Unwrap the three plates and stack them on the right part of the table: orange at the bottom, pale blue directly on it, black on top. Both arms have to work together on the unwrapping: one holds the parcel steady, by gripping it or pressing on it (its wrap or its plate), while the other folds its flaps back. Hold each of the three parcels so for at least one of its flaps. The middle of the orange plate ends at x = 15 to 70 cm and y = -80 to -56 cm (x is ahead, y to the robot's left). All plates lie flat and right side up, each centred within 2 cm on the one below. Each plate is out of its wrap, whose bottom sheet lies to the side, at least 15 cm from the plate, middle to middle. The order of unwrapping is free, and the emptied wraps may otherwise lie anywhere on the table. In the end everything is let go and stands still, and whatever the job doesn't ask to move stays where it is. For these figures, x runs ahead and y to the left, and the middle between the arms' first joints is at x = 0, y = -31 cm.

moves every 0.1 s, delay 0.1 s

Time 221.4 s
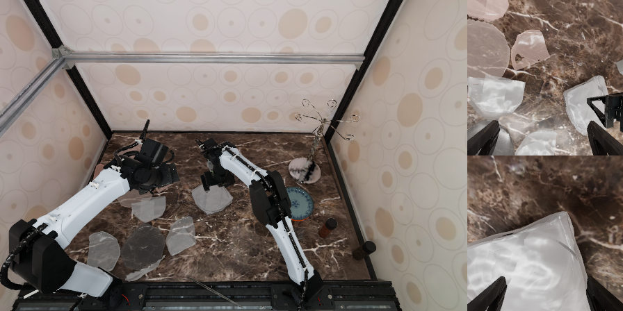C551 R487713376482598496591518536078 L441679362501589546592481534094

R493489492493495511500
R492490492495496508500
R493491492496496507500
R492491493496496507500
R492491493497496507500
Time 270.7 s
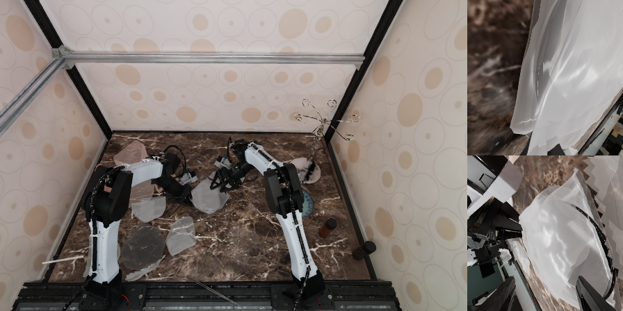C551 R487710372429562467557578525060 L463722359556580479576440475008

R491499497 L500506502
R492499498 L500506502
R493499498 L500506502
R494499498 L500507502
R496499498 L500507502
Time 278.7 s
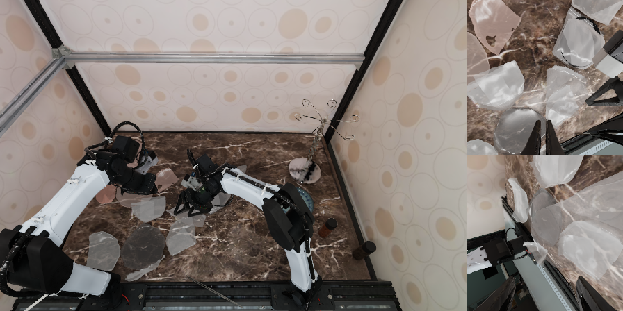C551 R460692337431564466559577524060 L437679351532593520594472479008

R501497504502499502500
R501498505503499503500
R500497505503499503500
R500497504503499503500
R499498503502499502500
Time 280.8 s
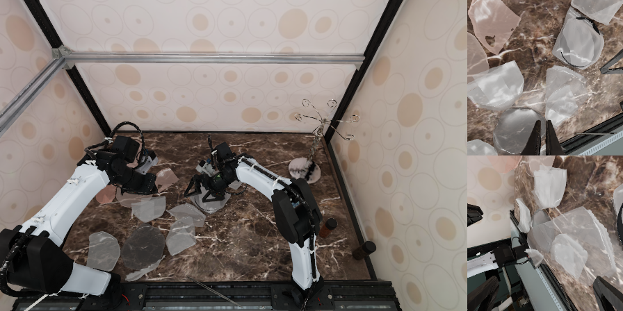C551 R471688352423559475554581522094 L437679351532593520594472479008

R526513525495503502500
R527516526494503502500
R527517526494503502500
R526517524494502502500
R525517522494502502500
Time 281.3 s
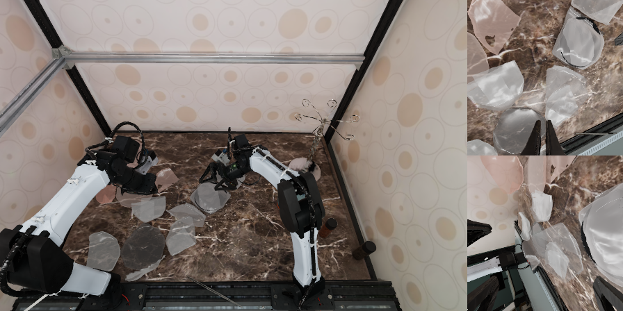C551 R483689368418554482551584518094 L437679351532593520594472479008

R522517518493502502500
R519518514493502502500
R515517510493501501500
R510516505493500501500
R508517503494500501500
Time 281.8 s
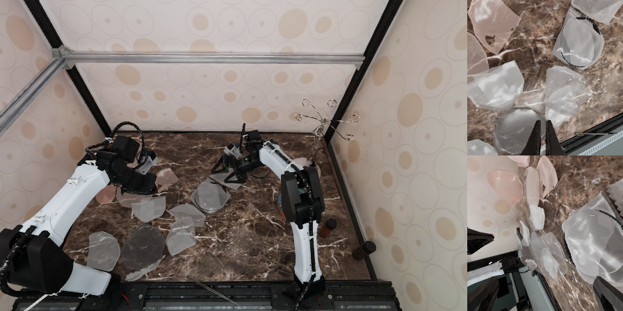C551 R491690376415551485549586515094 L437679351532593520594472479008

R506518501493500500500
R506519501493500500500
R506520501493500500500
R506519501494500500500
R506519501494500500500
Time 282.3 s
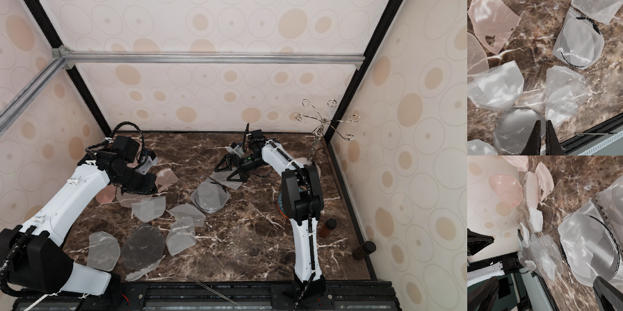C551 R493692379414549485547587514094 L437679351532593520594472479008

R505518501494500500500
R503517499494500500500
R502516497494500499500
R500515495494500499500
R500514495494499499500
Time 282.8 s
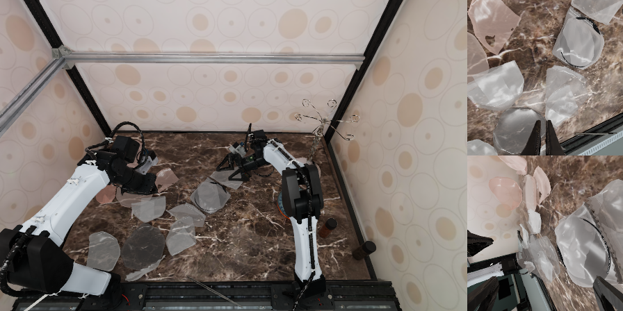C551 R495693380414549486547587514094 L437679351532593520594472479008

R500515495493499499500
R500515495493499499500
R501514495494500499500
R501508496496500499500
R500503497
R500502497
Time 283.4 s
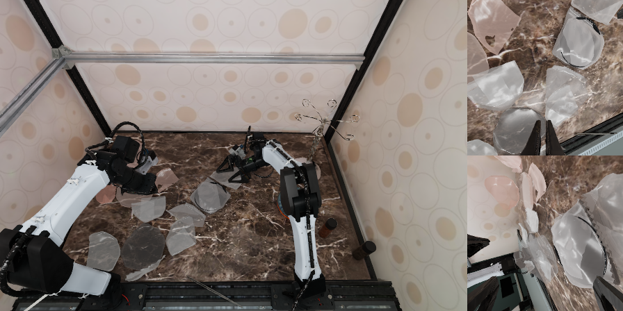C551 R495696380414549484547587511094 L437679351532593520594472479008

R500502497
R500502498
R500502498
hold
hold
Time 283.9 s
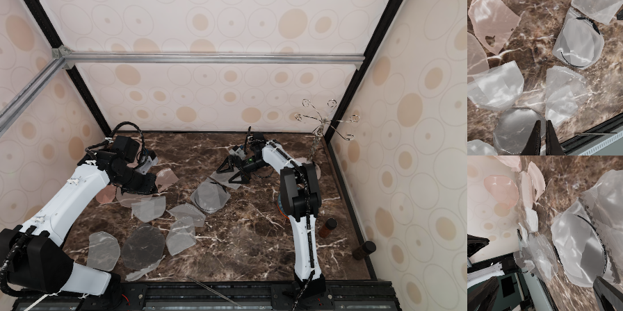C551 R495697379414549483548587510094 L437679351532593520594472479008

hold
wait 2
R498507499
R496514498
R496517498500501501500
R496512501
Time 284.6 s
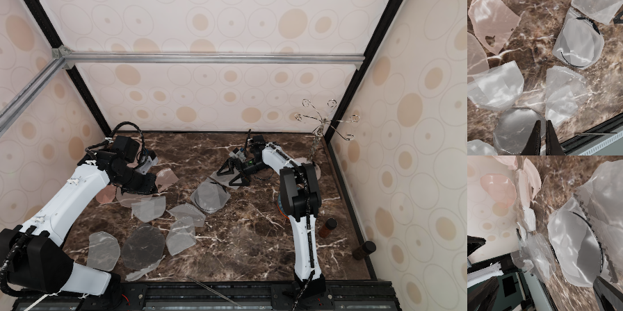C551 R495700378414549483548587508094 L437679351532593520594472479008

R496510503
R496508504
R496509503
R496511502
R497511501
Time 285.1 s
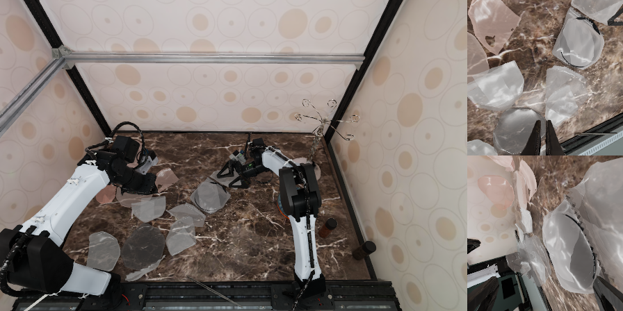C551 R495704379414548484547588509094 L437679351532593520594472479008

R497512501
R497512500
R497510500
R497507500
R497505500
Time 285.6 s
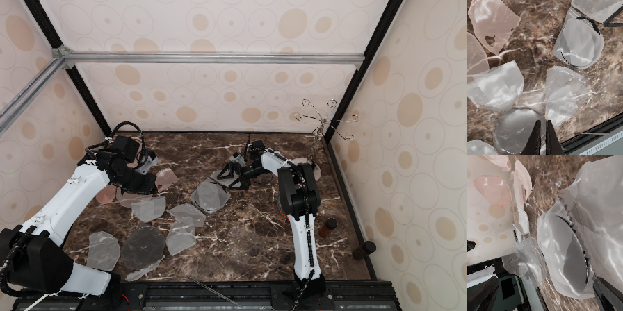C551 R495706379414548484547588509094 L437679351532593520594472479008

R497504500
R497504500
R497504500
R497503500
R498502500
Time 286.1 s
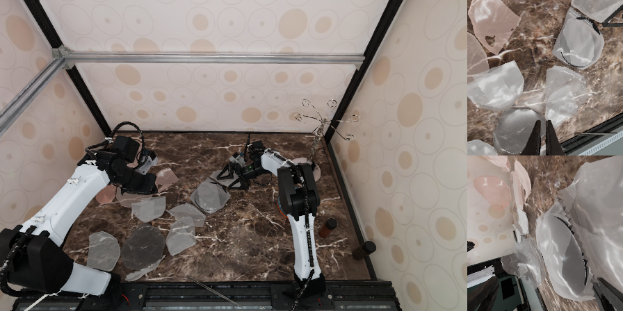C551 R495707379414548484547588509094 L437679351532593520594472479008

hold
hold
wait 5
R488499499
R477498497
R479496496
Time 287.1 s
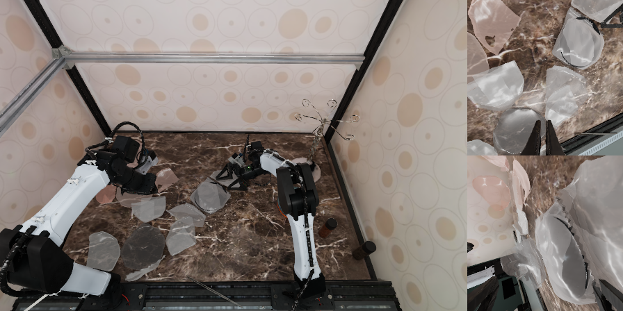C551 R493708379414548484547588508094 L437679351532593520594472479008

R488495496
R501493498
R505489499
R507487498
R509484498
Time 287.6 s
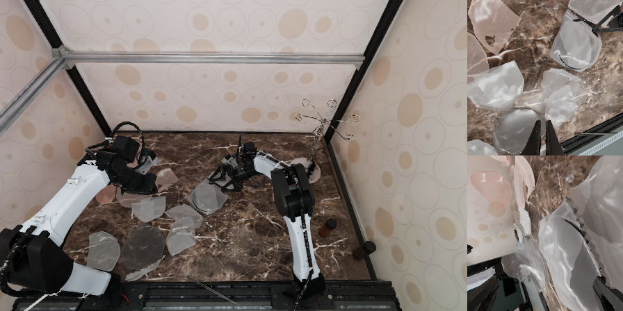C551 R487708376414547482547588508094 L437679351532593520594472479008

R513485499
R518486500
R520485502503501499500
R520483502504501500500
R518482501504500500500
R516475502505499500500
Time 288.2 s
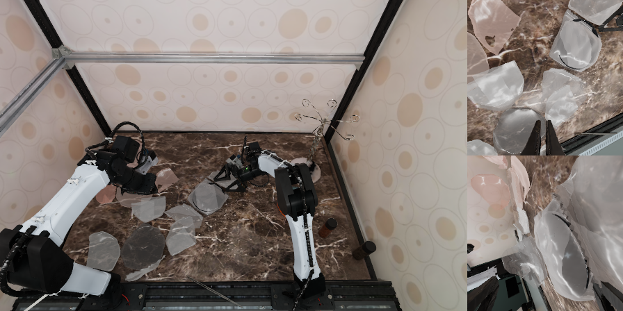C551 R493708377414548482548588505094 L437679351532593520594472479008

R515469502505499500500
R511469503506499501500
R508474501506499501500
R505478500506499501500
R503480501506499501500
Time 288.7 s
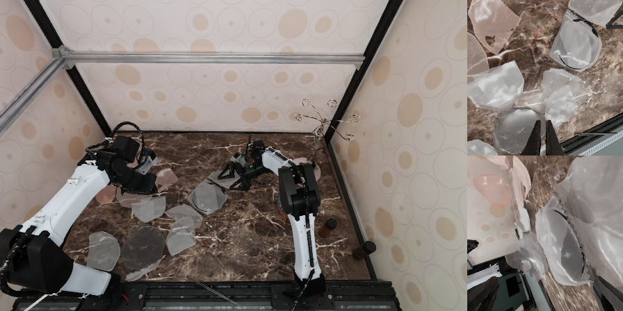C551 R496705377414548482548587504094 L437679351532593520594472479008

R503480502506500501500
R503480502506500501500
R503482502505500501500
R503489502504500500500
R502498501
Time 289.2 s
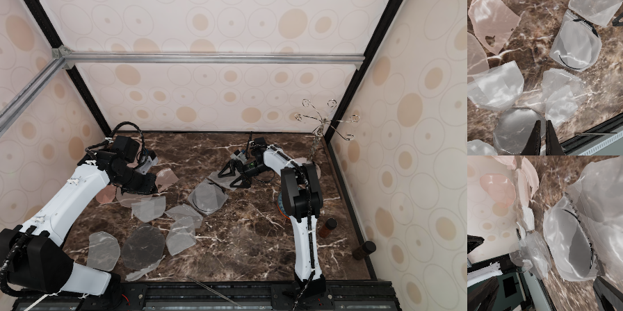C551 R497700377414548484547588509094 L437679351532593520594472479008

R501503500
R500503500
R500503500
R500503500
R500503500
R500503500
R500503500
R500503500
R500502500
R492503502
R484503504499501500500
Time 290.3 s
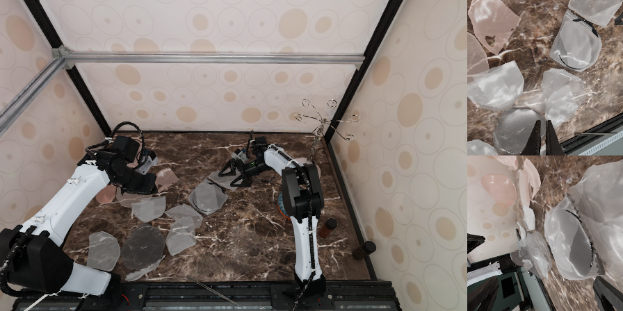C551 R497700378414548484547588510094 L437679351532593520594472479008

R481507505
R479510505
R482513505
R488514505
R494518505497502500500
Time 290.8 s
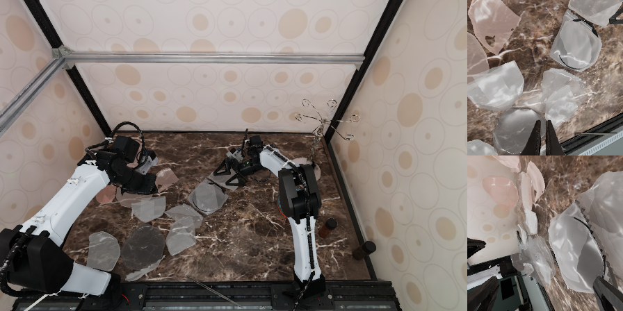C551 R492699379414548485547588511094 L437679351532593520594472479008

R496520503497502499500
R497521502497501499500
R497522499496500499500
R498525497496500499500
R498526497496500499500
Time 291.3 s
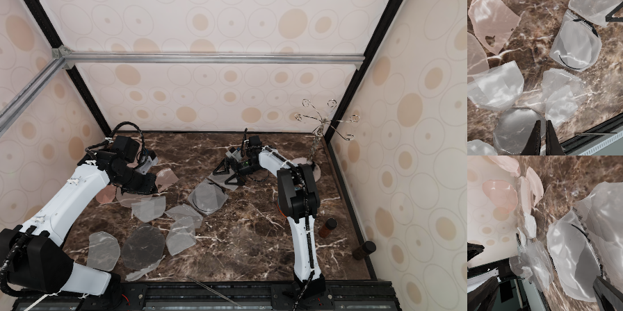C551 R491702381413548487547588511094 L437679351532593520594472479008

R498522497496500499500
R498520497496500499500
R498518496496500499500
R498517496496500499500
R498517496495500499500
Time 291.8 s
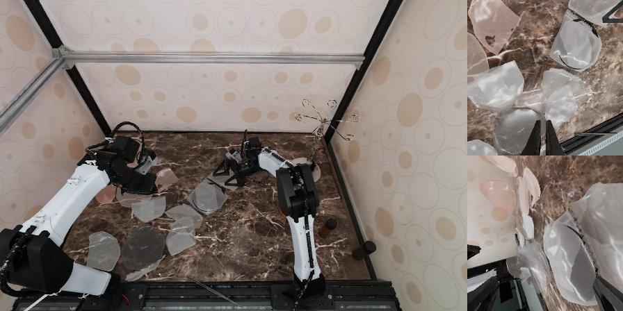C551 R491703381413548487547588511094 L437679351532593520594472479008

R498517496495500499500
R498515496496500499500
R499509496497500499500
R499502498
hold
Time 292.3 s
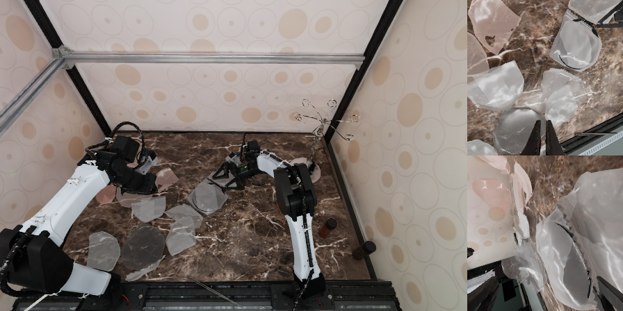C551 R490708379414548485548588507094 L437679351532593520594472479008

R500498501
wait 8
R500497501
R500496501
R497496500
R494496500
R490496499
R488496499
R486497500
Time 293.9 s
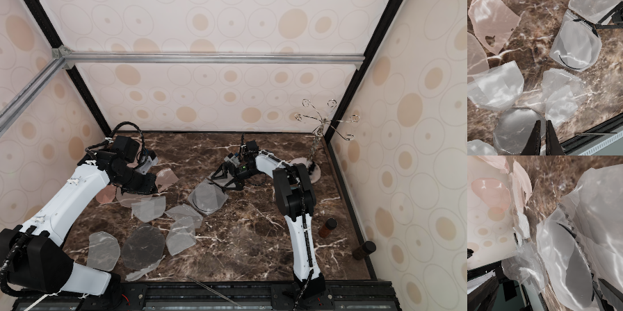C551 R489708379414549484548587507094 L437679351532593520594472479008

R485498500
R491496500
R496493500
R501490499
R504486498
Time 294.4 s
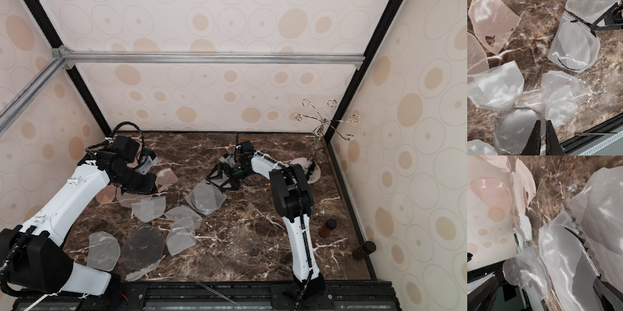C551 R485707378414549484548587507094 L437679351532593520594472479008

R505484497
R506481496
R506481496
R505483497
R504487498
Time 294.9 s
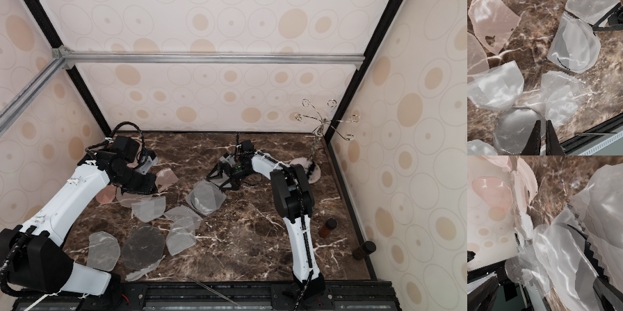C551 R485705378414549484549587507094 L437679351532593520594472479008

R504489498
R503489498
R503489498
R502490499
R502493500
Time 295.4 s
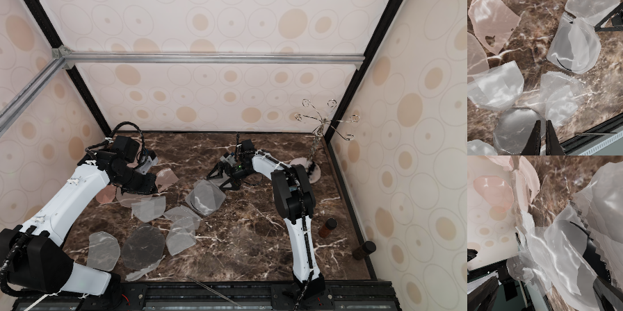C551 R485704377414549484549587507094 L437679351532593520594472479008

R501497500
hold
hold
hold
hold
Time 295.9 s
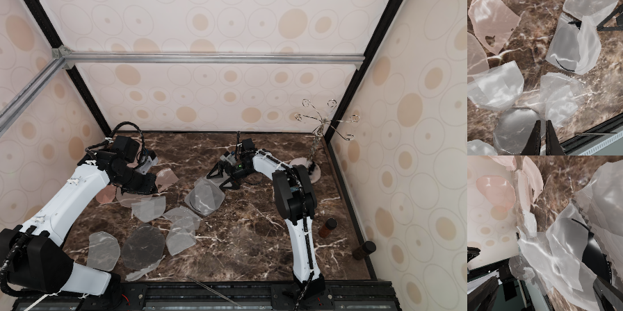C551 R485703377414549485548587508094 L437679351532593520594472479008

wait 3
R505501501 L510500507497500492540
R510502502 L521500513494501485540
R515500503 L530499520491501479540
R516497502 L535495523491500475540
R514491500 L537491523492500472538
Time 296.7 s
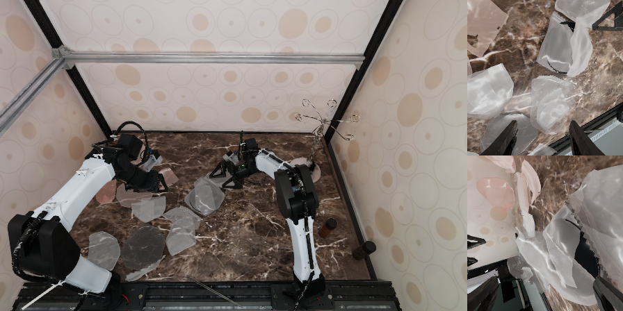C551 R490703378414549486549587508094 L443682355545589511589457482075

R511484500 L538490521492500471519
R517481497501502499500 L539491521491500470505
R525480494503506496500 L539492522491500470500
R535484489504510492500 L537493521491500472500
R541492489505512489500 L535492520492500473500
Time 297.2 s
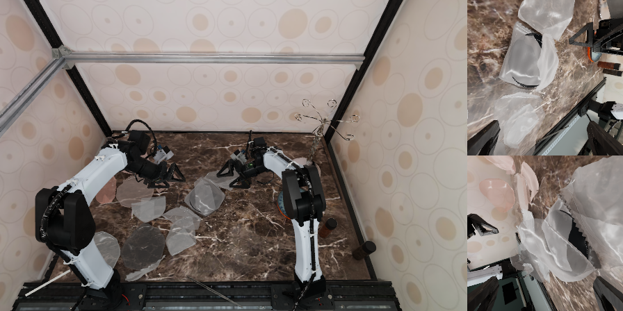C551 R499697375415552490551586506094 L455685363570571501571430491094

R535499494504512489500 L529490517494500477500
R536505496503513488500 L526495515496500479500
R537507496503514487500 L525500514496501480500
R534507496502513488500 L522502512496501483500
R537504497503514487500 L516501507497501488500
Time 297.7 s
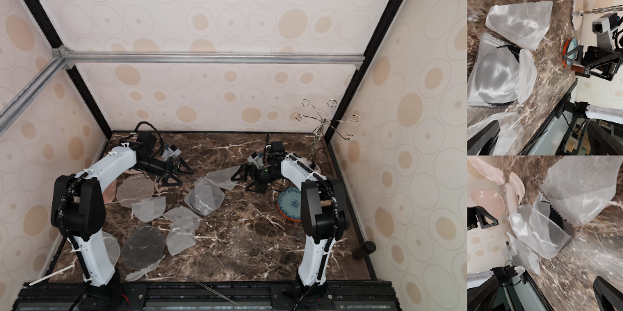C551 R512696370421561504561579503094 L462686369583555498555417498094

R539504497504514487500 L511497502498501492500
R536506496503513488500 L508493499499501494500
R539505496503514487500 L507495497499501495500
R540505496503515487500 L506496496499501496500
R537506496502513488500 L506497496499502496500
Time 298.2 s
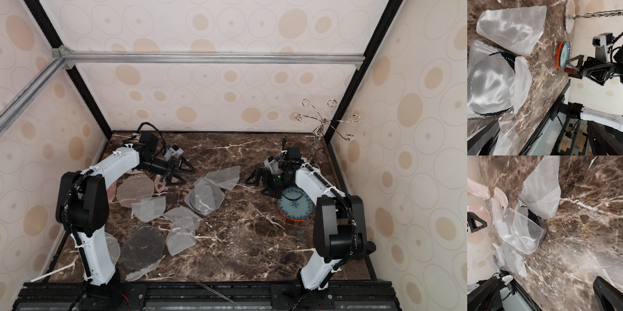C551 R527695366431570519571570498094 L464687371587550498550413499094

R536505496502513488500 L505497496499502497500
R533506497501512489500 L504497497
R530507495501511490500 L502499498
R527506497501510491500
R519506500500507493500
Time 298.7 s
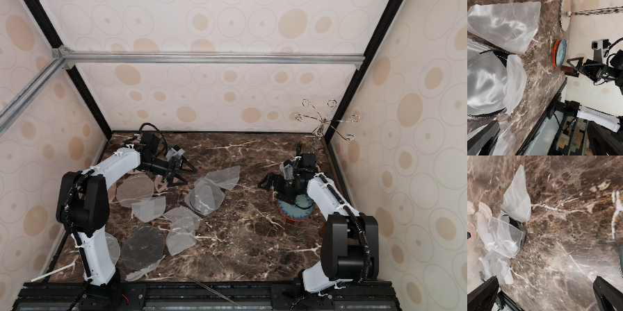C551 R541695362444577531579561489094 L466686370588547497547412499094

R516505501500506494500
R514505501500506495500
R514505500500506495500
R514503501501505495500
R513503502501505495500
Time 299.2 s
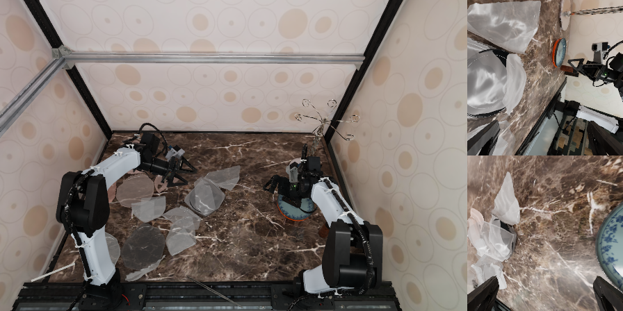C551 R545695361449579534580558486094 L466686370588547496547412500094

R513504501500505496500
R512504501500505496500
R510504502500504496500
R507503502500503497500
R505503503500502498500
